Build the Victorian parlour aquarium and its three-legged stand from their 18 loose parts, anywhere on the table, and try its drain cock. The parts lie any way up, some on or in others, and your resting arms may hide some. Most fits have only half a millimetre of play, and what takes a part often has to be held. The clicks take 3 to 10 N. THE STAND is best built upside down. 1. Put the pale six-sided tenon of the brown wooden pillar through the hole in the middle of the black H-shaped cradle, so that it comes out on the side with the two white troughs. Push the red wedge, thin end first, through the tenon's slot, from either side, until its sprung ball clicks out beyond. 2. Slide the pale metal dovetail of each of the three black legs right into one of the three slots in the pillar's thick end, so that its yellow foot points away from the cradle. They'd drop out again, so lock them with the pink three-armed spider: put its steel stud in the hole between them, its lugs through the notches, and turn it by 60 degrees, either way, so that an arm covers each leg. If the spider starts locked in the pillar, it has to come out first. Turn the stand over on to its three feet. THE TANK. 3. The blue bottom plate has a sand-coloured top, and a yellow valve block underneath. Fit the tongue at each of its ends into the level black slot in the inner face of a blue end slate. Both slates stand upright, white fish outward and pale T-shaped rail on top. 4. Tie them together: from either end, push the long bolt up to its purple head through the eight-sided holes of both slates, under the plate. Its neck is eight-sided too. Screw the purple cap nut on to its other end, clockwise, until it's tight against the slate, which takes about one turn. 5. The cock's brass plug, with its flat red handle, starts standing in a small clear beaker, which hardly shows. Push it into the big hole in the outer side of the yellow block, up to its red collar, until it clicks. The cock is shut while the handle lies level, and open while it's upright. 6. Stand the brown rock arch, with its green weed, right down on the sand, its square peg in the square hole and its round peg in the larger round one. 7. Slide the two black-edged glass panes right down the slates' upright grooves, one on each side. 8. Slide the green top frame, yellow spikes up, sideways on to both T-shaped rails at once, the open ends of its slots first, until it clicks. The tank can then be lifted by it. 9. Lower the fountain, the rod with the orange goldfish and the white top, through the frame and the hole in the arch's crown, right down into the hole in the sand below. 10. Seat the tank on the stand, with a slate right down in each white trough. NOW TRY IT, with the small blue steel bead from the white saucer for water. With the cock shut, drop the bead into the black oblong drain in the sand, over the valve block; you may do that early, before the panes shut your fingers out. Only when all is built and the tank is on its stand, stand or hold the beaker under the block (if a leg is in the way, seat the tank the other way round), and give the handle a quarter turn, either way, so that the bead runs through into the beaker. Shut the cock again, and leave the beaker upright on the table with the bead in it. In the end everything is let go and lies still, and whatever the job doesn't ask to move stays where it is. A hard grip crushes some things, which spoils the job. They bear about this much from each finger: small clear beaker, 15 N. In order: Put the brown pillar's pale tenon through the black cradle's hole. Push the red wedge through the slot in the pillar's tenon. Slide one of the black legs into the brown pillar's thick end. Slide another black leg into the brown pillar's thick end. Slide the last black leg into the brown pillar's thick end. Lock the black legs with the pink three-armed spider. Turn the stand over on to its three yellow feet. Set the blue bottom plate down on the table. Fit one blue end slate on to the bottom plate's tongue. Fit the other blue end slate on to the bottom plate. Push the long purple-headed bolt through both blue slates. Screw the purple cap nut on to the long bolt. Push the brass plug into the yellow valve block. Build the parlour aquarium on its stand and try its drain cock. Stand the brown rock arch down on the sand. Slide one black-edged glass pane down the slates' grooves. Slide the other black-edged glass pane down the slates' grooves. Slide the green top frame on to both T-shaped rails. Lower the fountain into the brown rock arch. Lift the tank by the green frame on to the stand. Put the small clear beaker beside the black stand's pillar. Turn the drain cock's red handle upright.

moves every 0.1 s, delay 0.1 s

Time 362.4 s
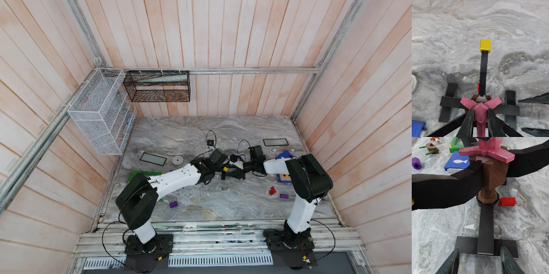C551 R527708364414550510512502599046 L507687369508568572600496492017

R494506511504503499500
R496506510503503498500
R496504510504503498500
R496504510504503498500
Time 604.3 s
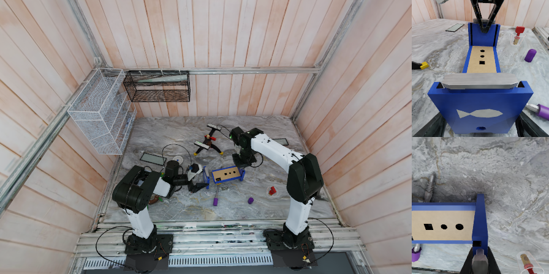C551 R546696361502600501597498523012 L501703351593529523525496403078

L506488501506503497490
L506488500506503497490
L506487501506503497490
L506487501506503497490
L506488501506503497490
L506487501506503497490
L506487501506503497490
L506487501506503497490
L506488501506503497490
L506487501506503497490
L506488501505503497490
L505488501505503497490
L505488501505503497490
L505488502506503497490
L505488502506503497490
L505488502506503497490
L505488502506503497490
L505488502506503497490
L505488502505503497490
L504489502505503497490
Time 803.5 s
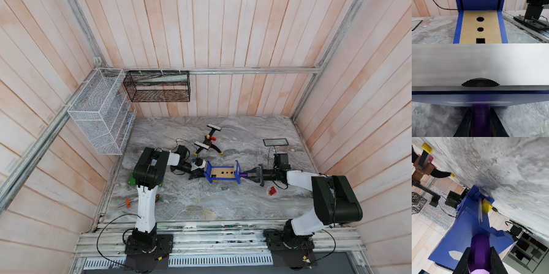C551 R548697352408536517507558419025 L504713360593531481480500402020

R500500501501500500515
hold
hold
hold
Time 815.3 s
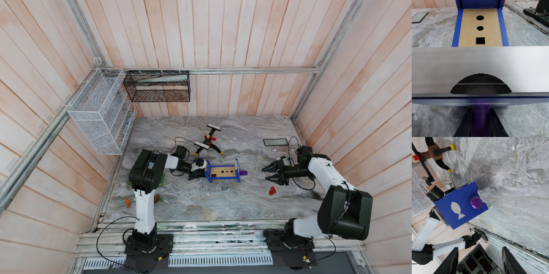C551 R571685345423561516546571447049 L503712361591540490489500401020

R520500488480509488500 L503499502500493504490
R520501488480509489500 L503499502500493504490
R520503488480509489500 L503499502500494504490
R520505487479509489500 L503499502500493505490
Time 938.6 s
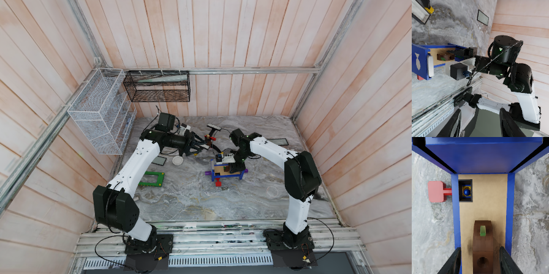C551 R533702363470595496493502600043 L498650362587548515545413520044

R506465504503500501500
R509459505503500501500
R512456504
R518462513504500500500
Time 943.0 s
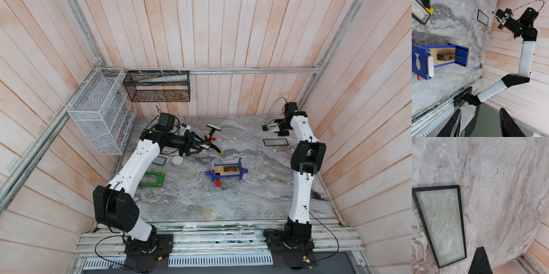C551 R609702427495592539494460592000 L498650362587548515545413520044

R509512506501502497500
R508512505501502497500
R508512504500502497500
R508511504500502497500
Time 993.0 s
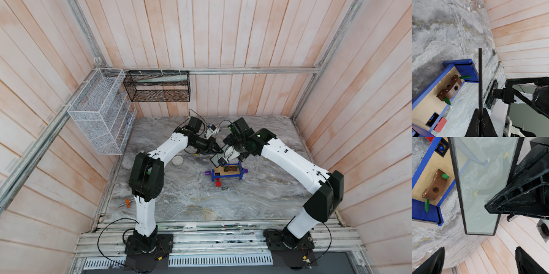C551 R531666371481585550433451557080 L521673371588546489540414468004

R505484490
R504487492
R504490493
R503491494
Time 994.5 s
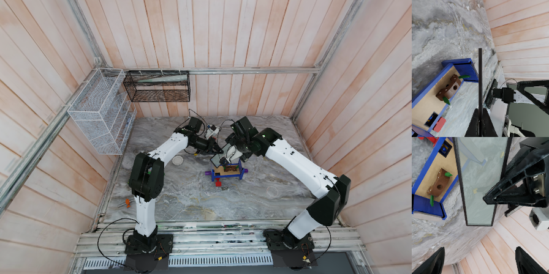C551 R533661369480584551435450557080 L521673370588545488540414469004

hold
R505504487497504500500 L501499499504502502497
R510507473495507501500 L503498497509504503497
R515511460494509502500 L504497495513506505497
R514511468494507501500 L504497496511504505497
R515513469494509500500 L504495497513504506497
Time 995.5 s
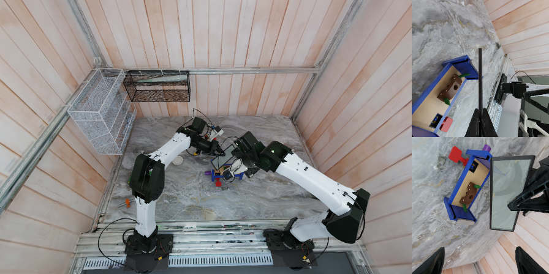C551 R538663350483586547444452568080 L523673367585552487540422451004

R517516468495511499500 L501496500514505508497
R520522460494512498500 L502496498516506509497
R517517470495510498500 L502495499513504507497
R517516471496511498500 L501497499514505508497
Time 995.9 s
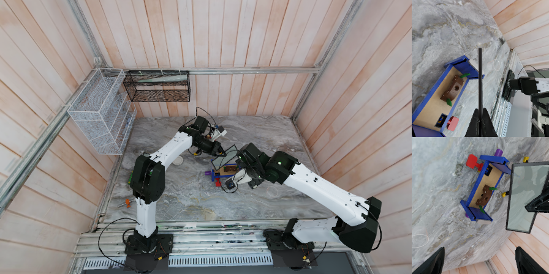C551 R542665338486588546451453573080 L525672365581557488539431439004

R518518469496512497500 L500497500514505508497
R520521461496513497500 L501496500516506509497
R518516472497510497500 L503495498519509510497
R515512487498509497500 L503496496521510511497
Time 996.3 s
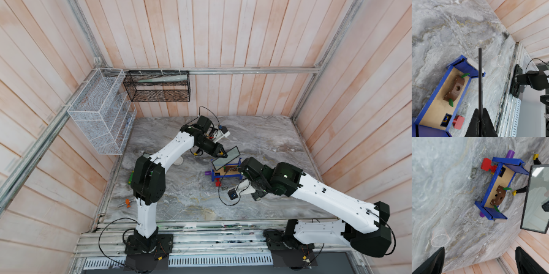C551 R545667327488588546457454577080 L526672363577563489538441429004

R511511498498507496500 L503496495523512512497
R508512500498504495500 L502497495524513513497
R506512500498502495500 L501495497524513513497
R505512500498502495500 L501495498524513513497
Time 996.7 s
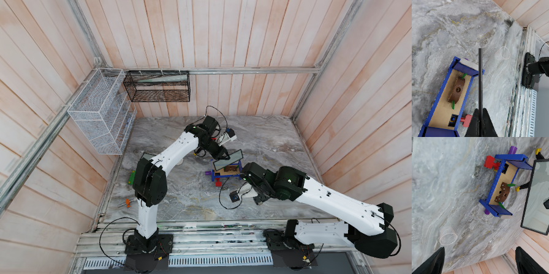C551 R546667327489588546461453579080 L528671360571570491531457415004

R505512500498501495500 L500496498523514514497
R505512500498501495500 L500497497523514514497
R505512500498501495500 L500498498522515514497
R505512499498501495500 L499502498522515515497
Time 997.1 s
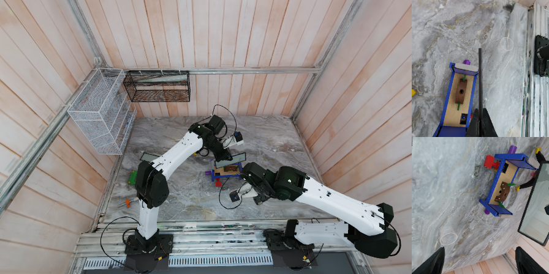C551 R546667327489588547461453579080 L531668357562578496517481403004

R505512499498501495500 L498508501518511513497
R505512500498501495500 L497515504514508511497
R505512500498501495500 L496518506510504510497
R505512500498501495500 L495519507506501508497
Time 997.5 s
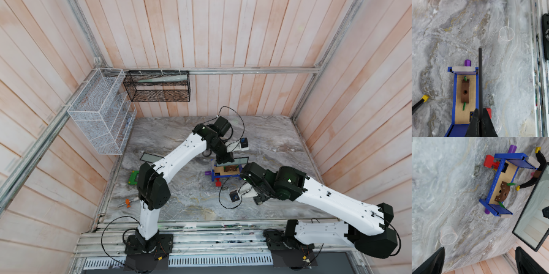C551 R546667327489588547462453580080 L531668355557582499507494400004

R505512500498500495500 L497518507505500506497
R505512500498501495500 L498517507504499505497
R505512500498500495500 L499515507504499504497
R505512499498500495500 L500511508504498503497
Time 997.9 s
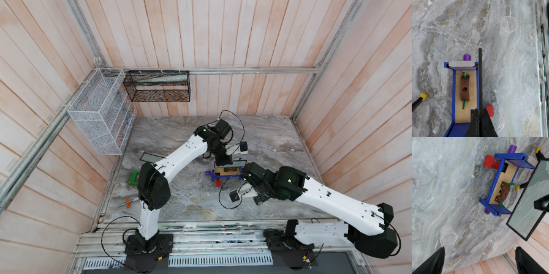C551 R546667327489588547462453580080 L530673355553585499505496400004

R505512499498500495500 L500507508504498502497
R505512499498500495500 L500505507504498502497
R505512500498500495500 L500503507504498502497
R505512500498500495500 L499502507504498502497
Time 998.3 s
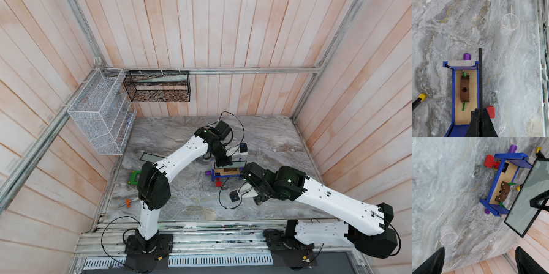C551 R547668327490588546462454580080 L530675355553585499505496400004

R503510500498500496500 L499501506504498502497
R503508500498500496500 L499502506504498503497
R503508500498500496500 L499501506504498503497
R503508500498500496500 L499501506504498503497
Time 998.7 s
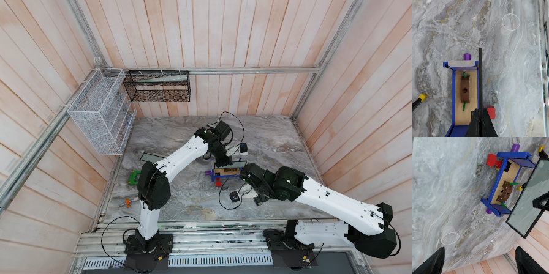C551 R547668327491588546461454580080 L530675355554584499505496400004

R503508500498500496500 L499501506504498503497
R502508501499500496500 L499501506504498502497
R502507501499500497500 L499501506504498502497
R502506501499500497500 L499501506504498502497
R502506500 L499500505503498503497
R502506501 L499500506503498503497
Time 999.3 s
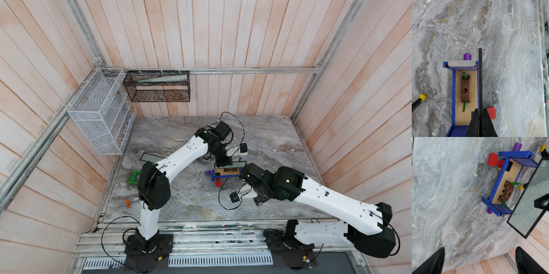C551 R547669327491589546461455580080 L530675355553585500505497400004

R502506501 L499499505503499502497
R502506501 L499499505503499502497
R502506501 L499499504503499502497
R502506501 L499499504502499502497
R502505501 L499499504502499502497
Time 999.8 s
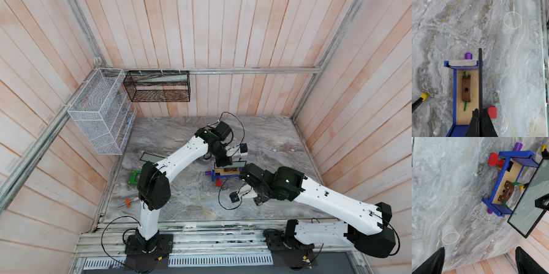C551 R547669327492589545460456580080 L530675356553585500505498400004

R501503501 L499499504502499501497
L499499504502499501497
L499499504502499501497
L499499504502499502497
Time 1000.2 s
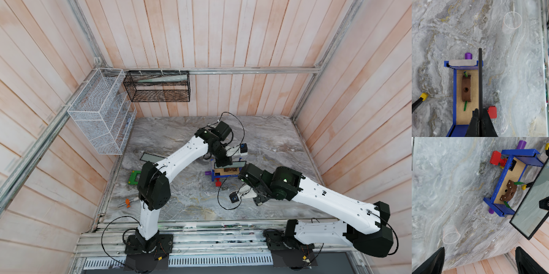C551 R547670327493589545460456581080 L530675356553585501505498400004

L499499504502499502497
L499499504
L500499504
L500499504
L500499503
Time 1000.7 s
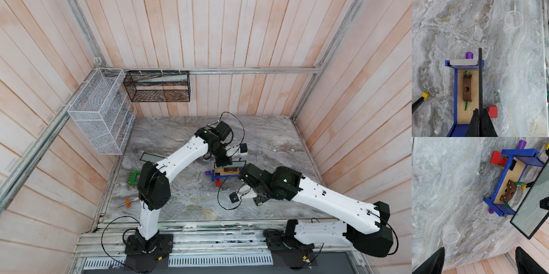C551 R548670327493589545460456581080 L530675356552585501505499400004

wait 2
L500502501
L500505501
L500508501
L500511500
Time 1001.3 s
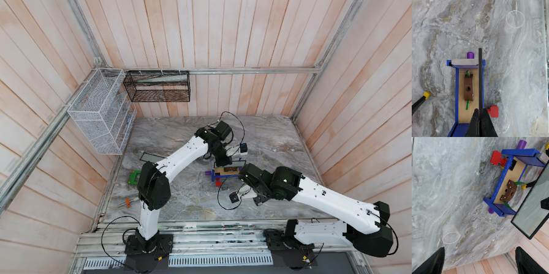C551 R548670327493589545460457581080 L530675356552585502505499400004

L500513500
L500513500
L501511500
L501511500
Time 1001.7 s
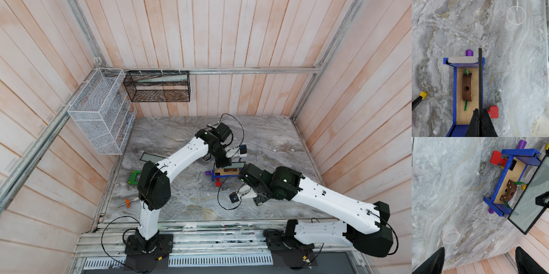C551 R548670327493589545460457581080 L530678356551586501505498400004

L501511500501499499497
L501509500
L501504501
L502500502
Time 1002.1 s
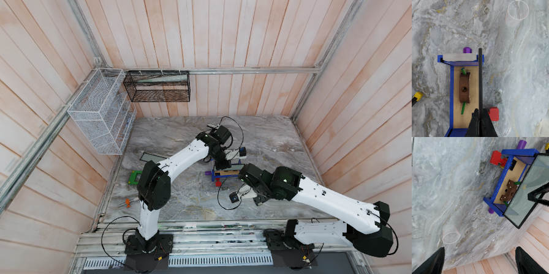C551 R548670327493589545460457581080 L530682356551586501505498400004

L501499501
hold
hold
hold
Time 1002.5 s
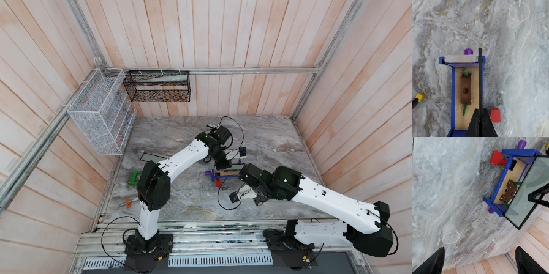C551 R548670327493589545460457581080 L530682356552586502505499400004

hold
hold
hold
hold
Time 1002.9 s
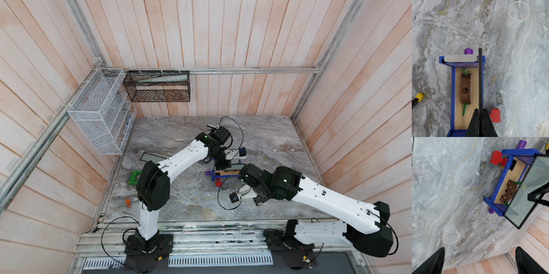C551 R548670327493589545460457581080 L530682356552585502505500400004

hold
hold
hold
hold
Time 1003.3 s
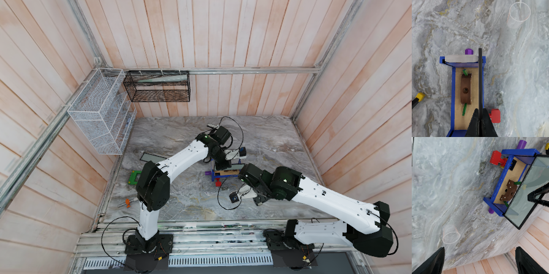C551 R548670327494589545460457581080 L530682356552585503506499400004

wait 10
L500502500
L500504500
L500505500
L501505501
L501504501
L501505501
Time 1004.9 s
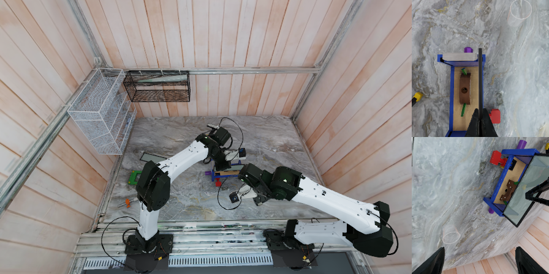C551 R548670327494589545460457581080 L530683356552586503506499400004

L501506501
L501507501
L501505501
L501504501
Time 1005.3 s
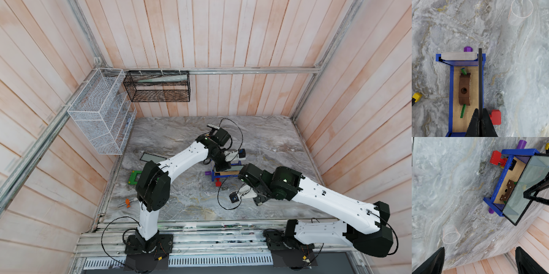C551 R548670327494589545460457581080 L530685356552586503506500400004

L501502501
L501502501
L501502501
L501501501
L501501501
L501502500
L501502501
L501501501
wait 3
L501505501500500500509
L501510501
L501513501
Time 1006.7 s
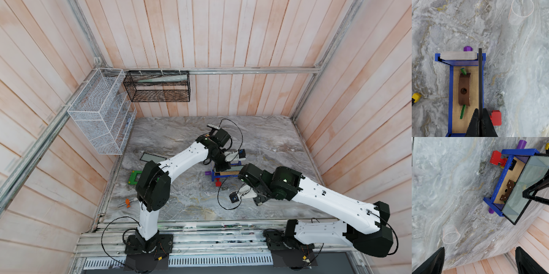C551 R548670327494589545460457581080 L530686356552586503506500400004

L501514501
L501512501
L501511501
L501512501
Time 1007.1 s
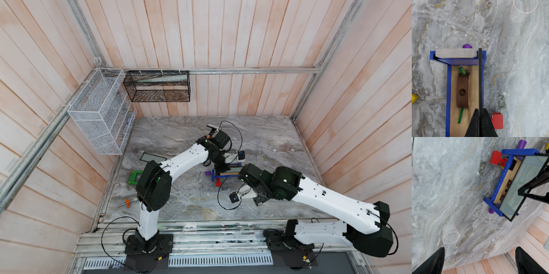C551 R548670327494589545460457581080 L530689356552585503506500400004

L501512501
L501510501
L501508501
L501506501
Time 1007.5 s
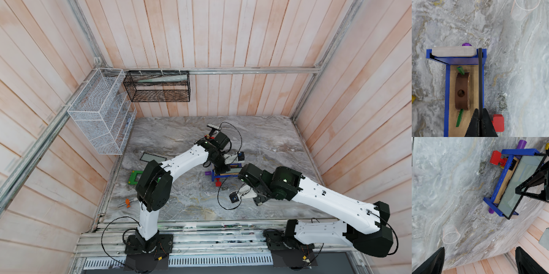C551 R548670327494589545460457581080 L530690356552585503506500400004

L501506501
L501506501
L501506501
L500506501
L500506501
L500506501
L500505501
L500505500
L500505501
L500505501
L500505500
L500505501
L500505501
L500505500
L500505501
L500505501
L500504501
L500508500
L501511501
L501514501
L501515501
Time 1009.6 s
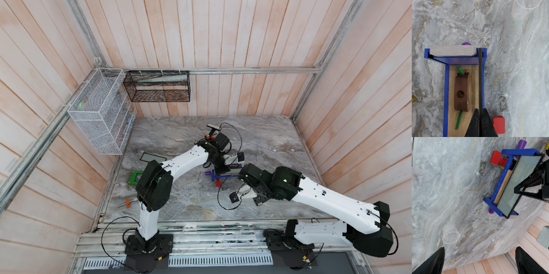C551 R548670327494589545460457581080 L530691356552585504506500400004

L501514501
L500515501
L501516501
L501516500
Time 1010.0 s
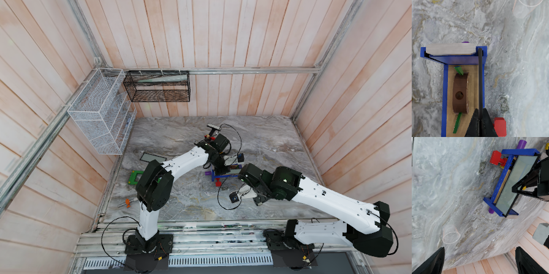C551 R548670327494589545460457581080 L530693356553585504506501400004

L500513501
L500510500
L500509500
L500509500
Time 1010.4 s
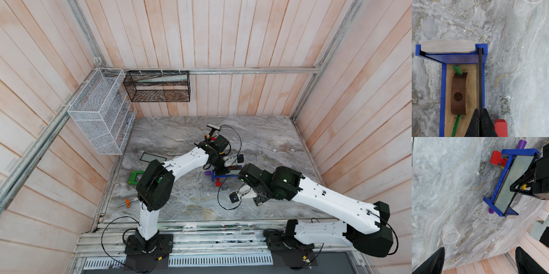C551 R548670327494589545460457581080 L530695356553585504506501400004

L500509500
L500508500
L500508500
L500508500
L500507500
L500506500
L500507500
L500507500
L500507500
L500507500
L500506500
L500505500
L500503500
